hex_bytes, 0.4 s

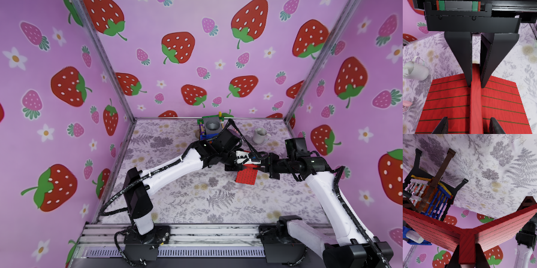R 239 650 352, -65 68 35, -13 35 -93, 12. L 180 621 356, 72 67 16, -12 36 -93, 41. Camera 882, -1 77 64, 100 1 0

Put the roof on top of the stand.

800800800800800800FFF7FE7FE871800800800948
